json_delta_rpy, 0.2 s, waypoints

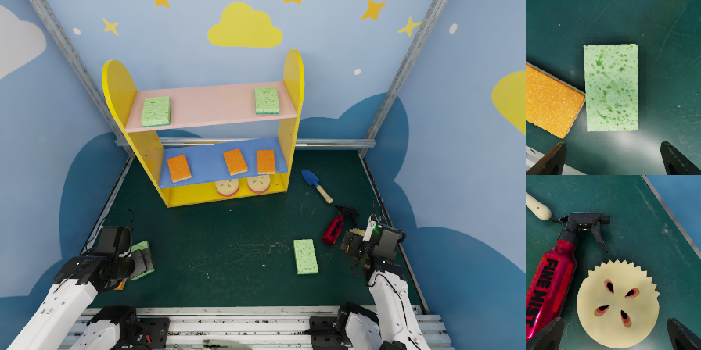R 242 -406 77, 60 -25 -76, -38 -93 0, 92. L 164 331 78, 31 17 -93, 48 -88 -1, 86. Camera -51 -55 800, 63 -2 -78, -1 -100 2

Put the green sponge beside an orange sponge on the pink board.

{"right": {"position": {"x": 2.0, "y": -2.0, "z": -4.0}, "rotation": {"roll": -0.1, "pitch": 0.4, "yaw": -0.7}, "grip": 1.00}, "left": {"position": {"x": 5.0, "y": 0.0, "z": -5.0}, "rotation": {"roll": -0.4, "pitch": 0.5, "yaw": 0.3}, "grip": 0.92}}
